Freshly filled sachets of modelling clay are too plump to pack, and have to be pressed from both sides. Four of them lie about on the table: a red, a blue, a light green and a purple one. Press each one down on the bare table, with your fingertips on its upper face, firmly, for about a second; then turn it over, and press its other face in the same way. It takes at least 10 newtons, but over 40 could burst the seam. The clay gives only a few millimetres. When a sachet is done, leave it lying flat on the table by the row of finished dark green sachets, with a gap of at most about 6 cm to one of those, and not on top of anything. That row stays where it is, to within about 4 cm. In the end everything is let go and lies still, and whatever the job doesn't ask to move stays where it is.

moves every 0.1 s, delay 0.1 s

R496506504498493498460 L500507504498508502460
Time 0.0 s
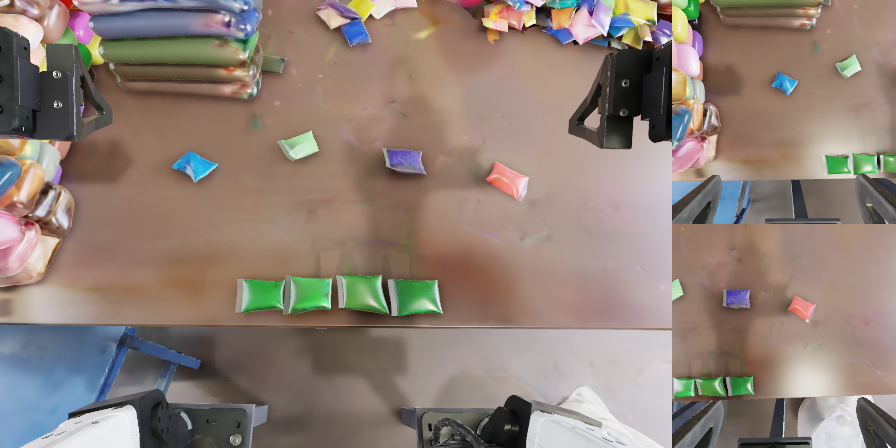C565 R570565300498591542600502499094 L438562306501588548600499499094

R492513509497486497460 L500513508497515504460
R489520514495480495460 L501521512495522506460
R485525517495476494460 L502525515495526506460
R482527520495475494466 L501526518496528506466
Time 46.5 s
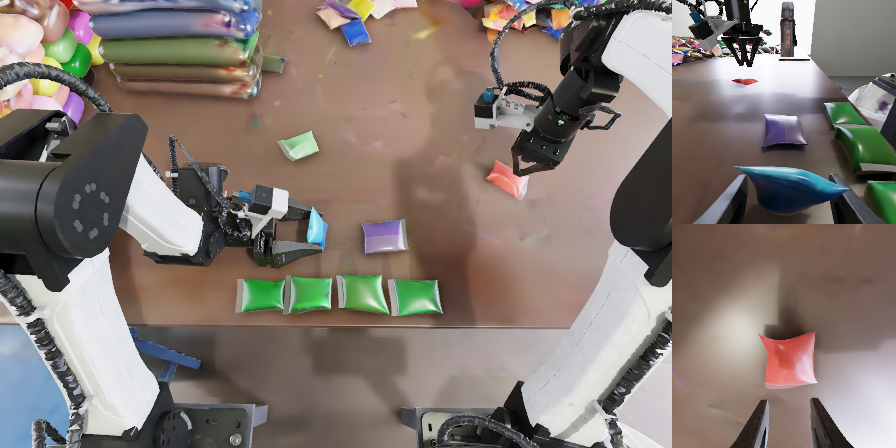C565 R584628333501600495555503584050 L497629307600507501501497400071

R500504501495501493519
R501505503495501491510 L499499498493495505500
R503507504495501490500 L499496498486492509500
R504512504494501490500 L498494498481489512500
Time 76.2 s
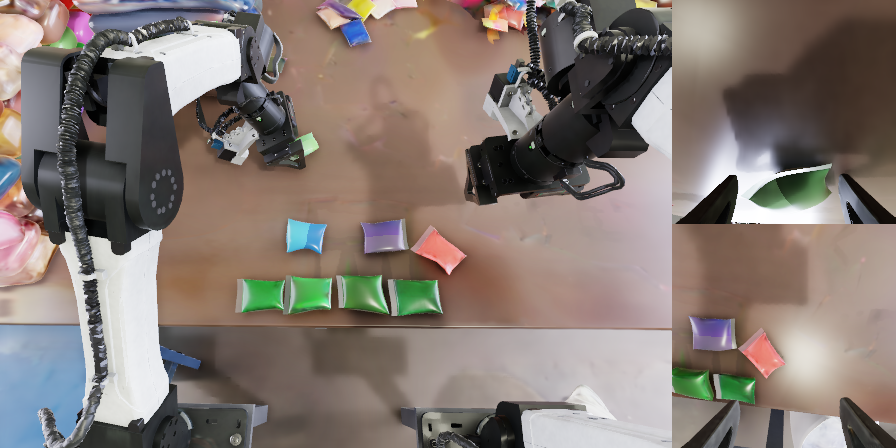C565 R557602306494599515599503516071 L485638349539592505476504597071

R503488504503502501500 L505505502503500495500
R503489504503502501500 L504507501502500495500
R503491504502502501500 L503508500502500496500
R502492503502502501500 L503509499501500496500
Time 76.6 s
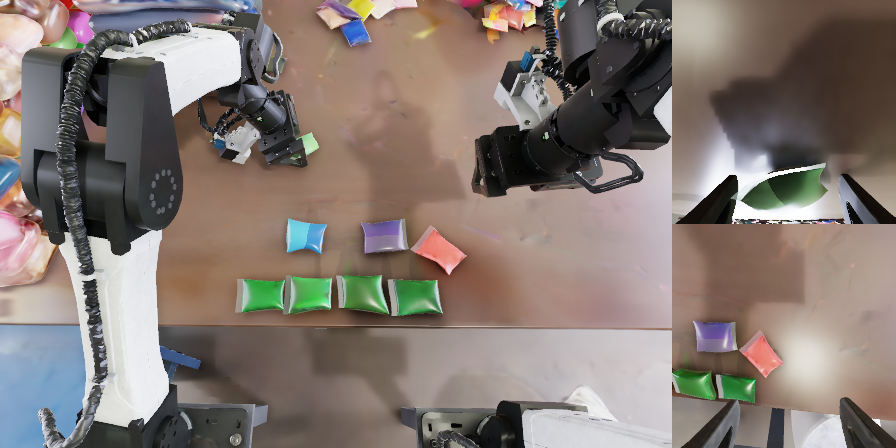C565 R558599307494598517599503514071 L486639350540591507476503597071

R502492504 L503510498501500496500
R501495503 L502510497500500496500
R500497503 L502510497500500497500
R499499502 L502510496500500497500
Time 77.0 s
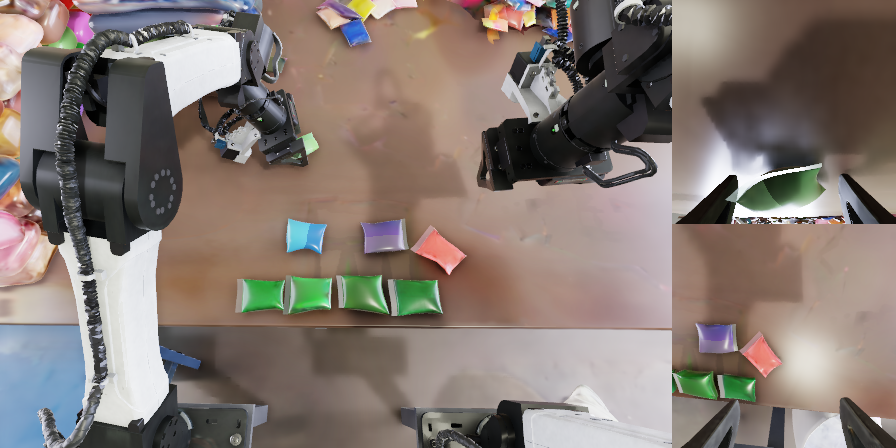C565 R559597307494598518599504513071 L486639350541591508476502597071

R499500502 L502510496
R499500503 L502510496
R499500503 L502510496
R499500503 L502509496
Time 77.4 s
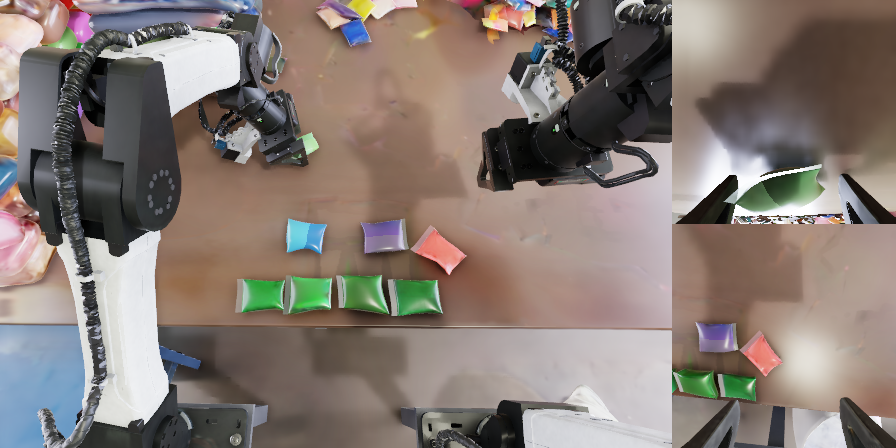C565 R559597307494598518599504513071 L486639350542590510476501597071

R499500503 L501509496
R500500503 L501509496
R500500503 L500509496
L500509496
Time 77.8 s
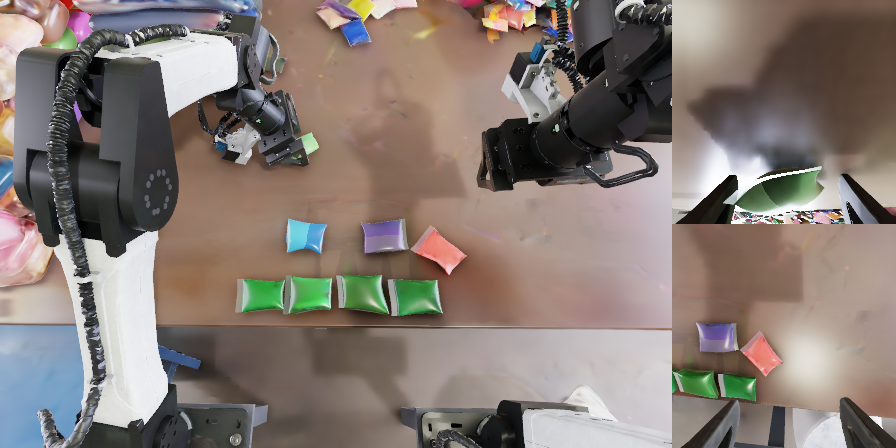C565 R559597307494598518599504513071 L486639350543589510476501597071

L500509496
L500509496
L499509496
L499509496
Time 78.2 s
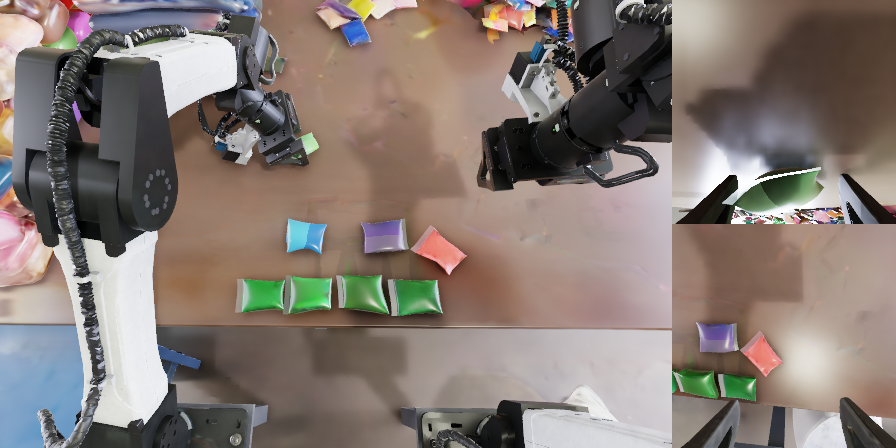C565 R559597307494598518599504513071 L486639350544589510476501597071

L499509496
L499509496497500501495
L499509496497500501495
L499509496497500501493
L498509495497500501493
L498508496497500501493
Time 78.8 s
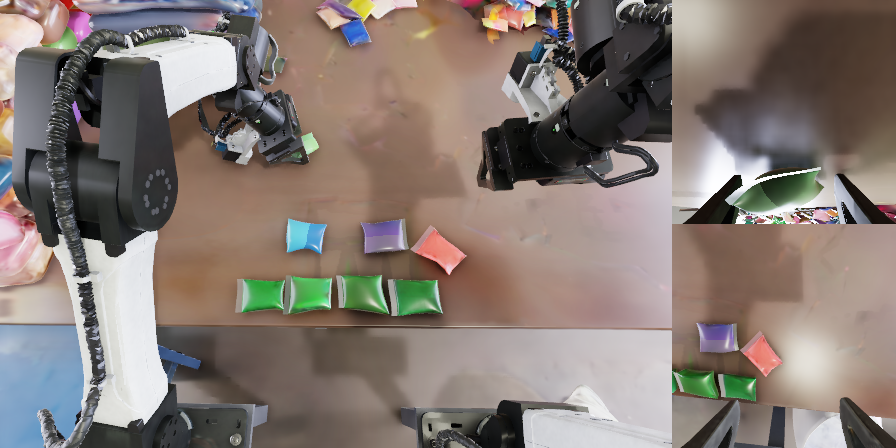C565 R559597307494598518599504513071 L487639351545589510476501597062

L498508495497500501493
L498508495497500502493
L498508495497500502493
L497508495497500502493
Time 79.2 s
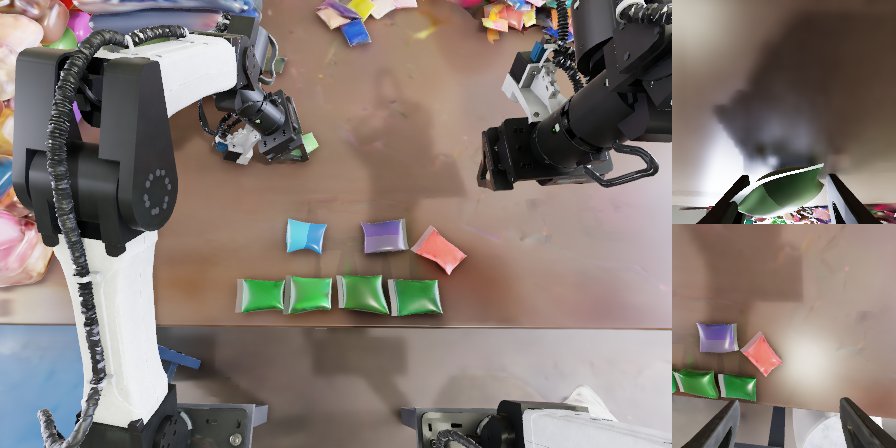C565 R559597307494598518599504513071 L487639351545588511476501597052

L497508495497500502493
L497508495497500502493
L497508495497500502493
L497508495497500502493
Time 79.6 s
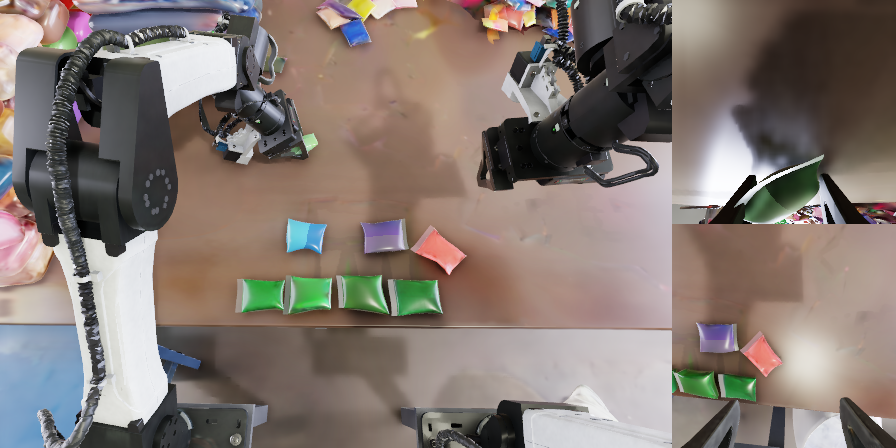C565 R559597307494598518599504513071 L487639351546588511476501597042

L497508494497500503493
L497508494497500503493
L497508494497500503493
L497508494497500503493
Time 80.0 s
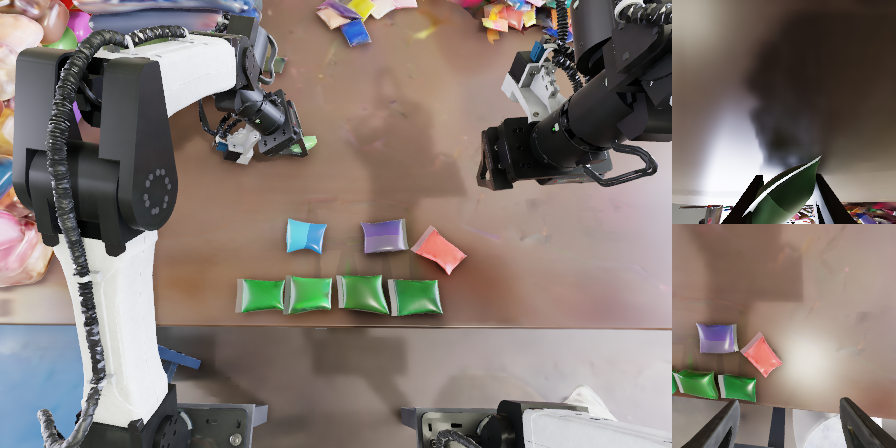C565 R559597307494598518599504513071 L487639351546588511476501597033

L497508494497500503493
L497508494497500503493
L497508494497500503493
L497508494497500503493
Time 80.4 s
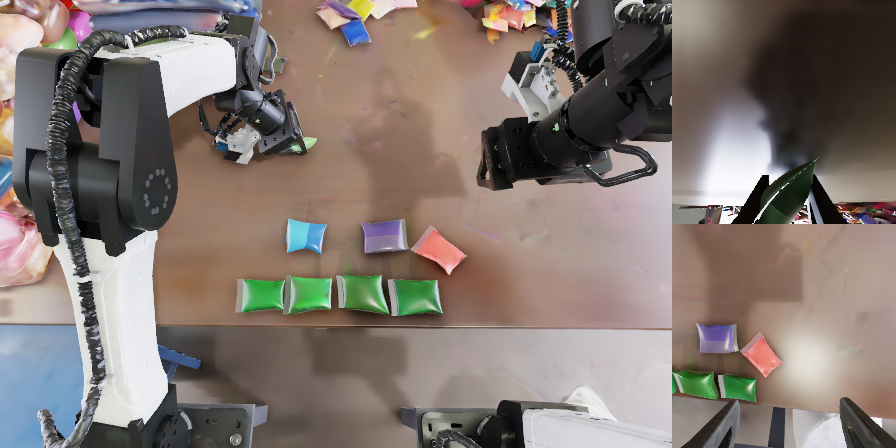C565 R559597307494598518599504513071 L487639351546588511476501597027

L497508494497500503495
L497508494497500503495
L497501494497500503506
L497494494497500503500
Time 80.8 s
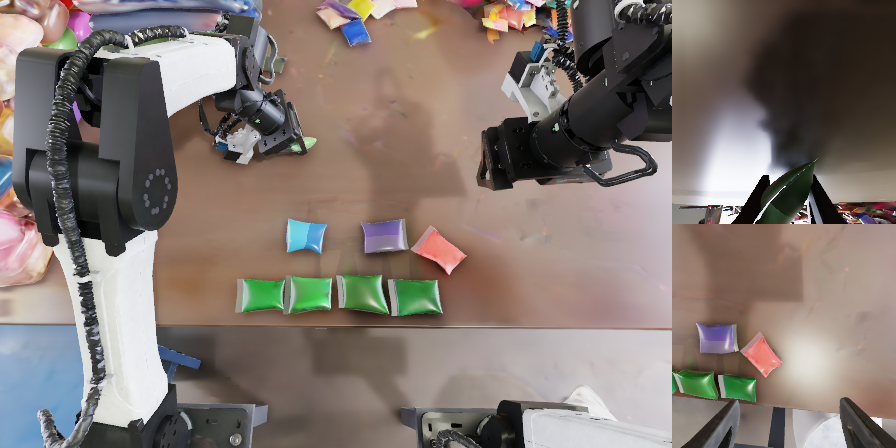C565 R559597307494598518599504513071 L487639351546588511476501597026

L497488494502507501500
L497482494506513499500
L498478494511519497500
L498473492514523495500
L499474492512518495500
L500474496509513495500
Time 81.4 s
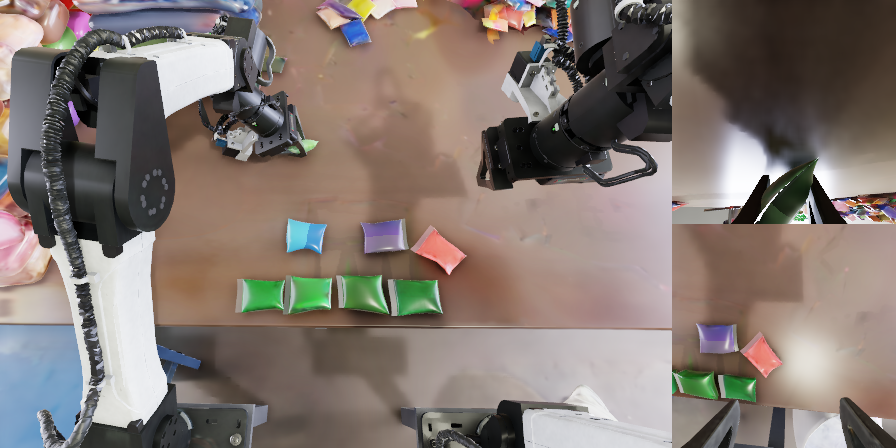C565 R559597307494598518599504513071 L486639349548587509492494599026

L501475501508508496500
L501474503507505496500
L501475504507504496500
L501475504507503496500
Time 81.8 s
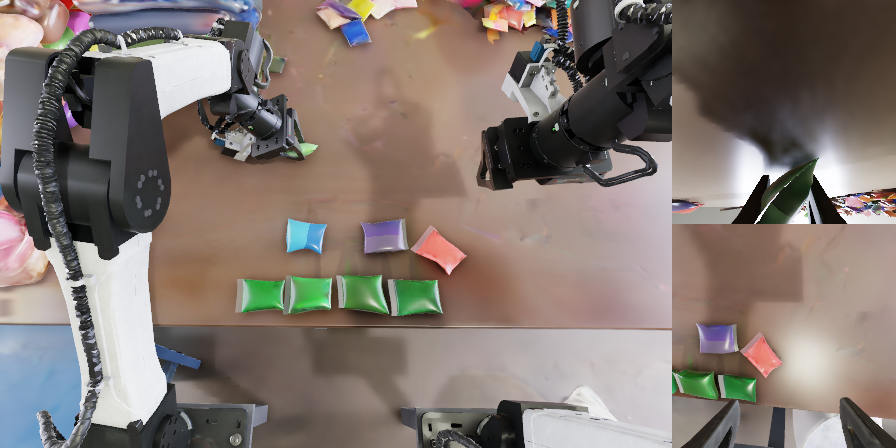C565 R559597307494598518599504513071 L486639348549587508496493600026

L501475505506502496500
L501476507506501496500
L504477509506501496500
L506478510507501496500
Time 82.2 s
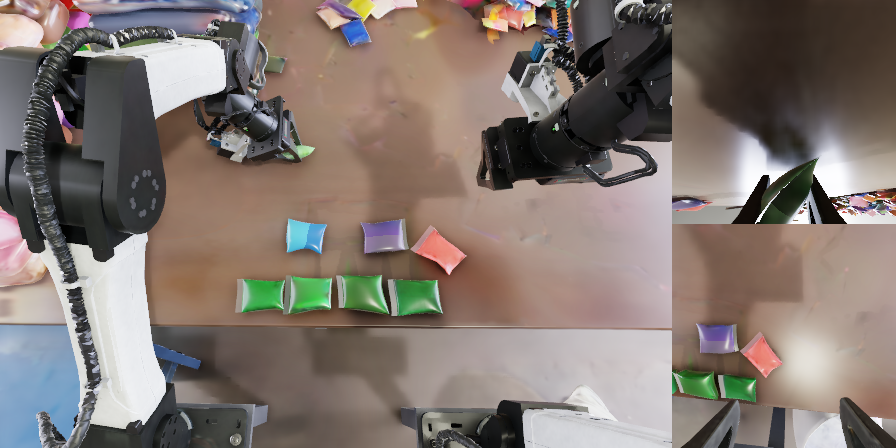C565 R559597307494598518599504513071 L485637347550587507498493600026

L506483509506501497500
L504490508504500498500
L503496507
L502498507
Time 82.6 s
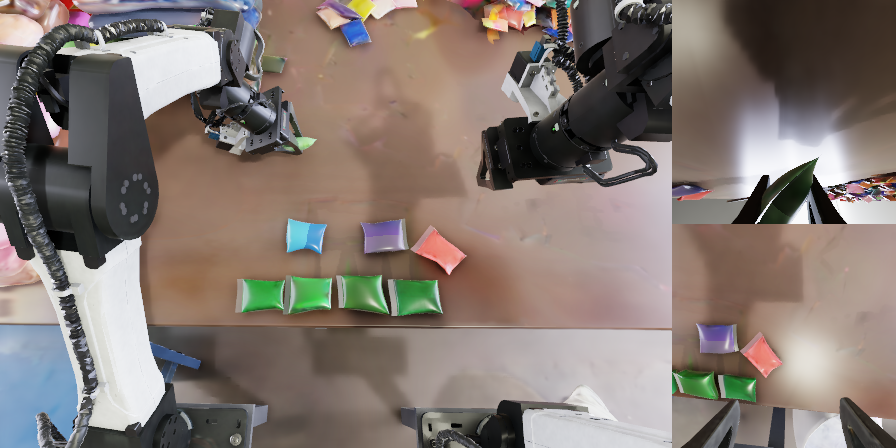C565 R559597307494598518599504513071 L486633347552585509498490599026

L502499507
L502499506
L501501504
L501502502
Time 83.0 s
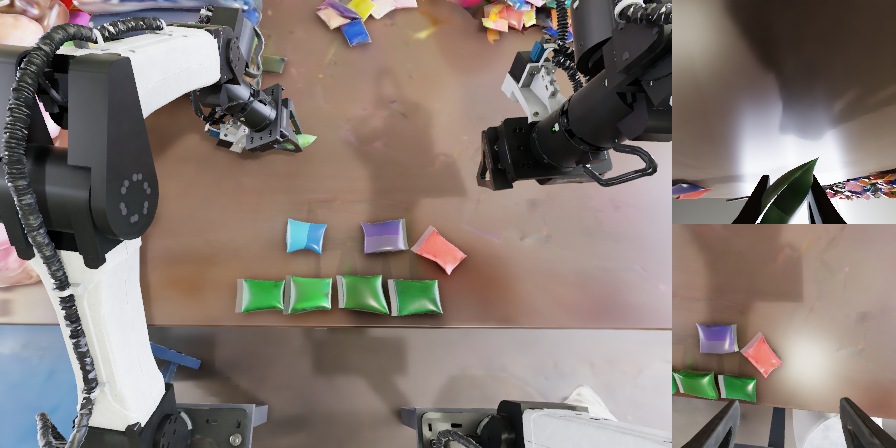C565 R559597307494598518599504513071 L486632348552585510498489599026

L500502502
L500503501
L500503501
L500503500
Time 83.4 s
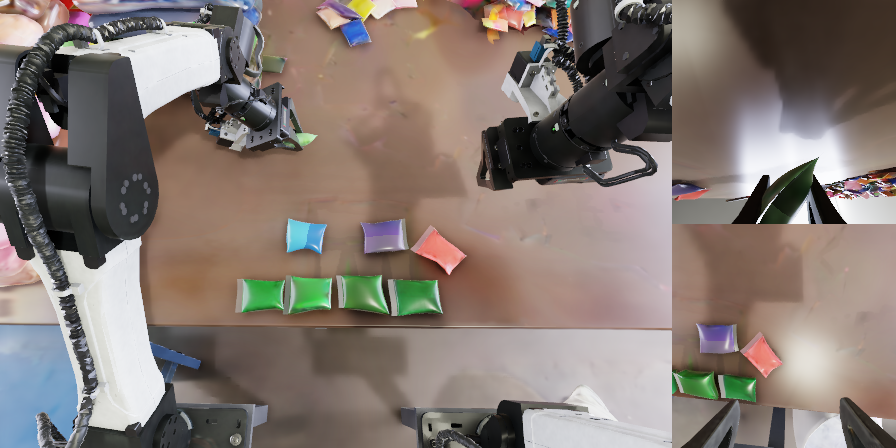C565 R559597307494598518599504513071 L486632349552585511498488599026

L500503500
L500503500
L499503499
L500503499
L500503499
L500498499505506499500
L499494500510512497500
L500490498515518496500
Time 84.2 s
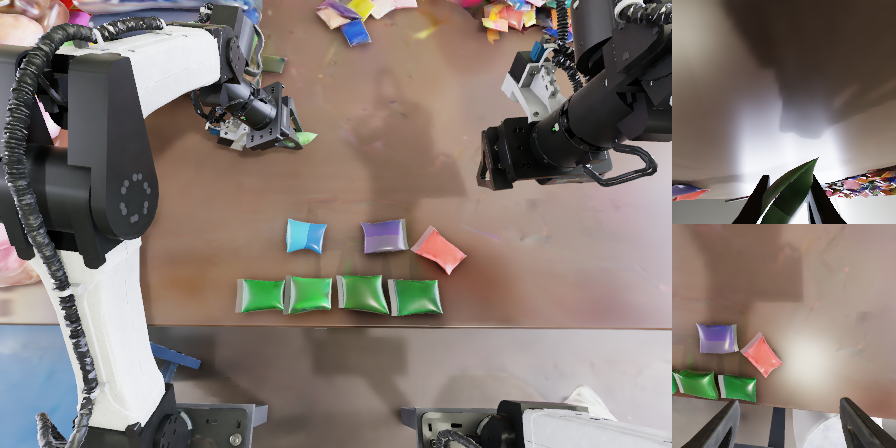C565 R559597307494598518599504513071 L486632350553584512500485599026

L500488495518521495500
L497486491521522495500
L496481490523523495500
L496476491526523495500
